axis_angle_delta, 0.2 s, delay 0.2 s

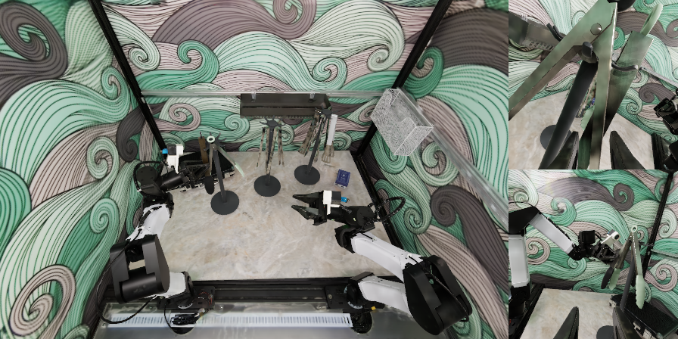R 210 -72 329, 11 96 28, 97 -17 20, 31. L 359 236 335, 50 -87 7, -81 -43 40, 29. Camera -130 60 887, 65 0 -76, 0 -100 0

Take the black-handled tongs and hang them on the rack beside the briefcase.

right rotation: 0.25 -0.94 0.21 0.1; gripper: 3.0
left position: -1.0 1.7 0.7; rotation: 0.24 -0.97 -0.02 2.1; gripper: 3.0
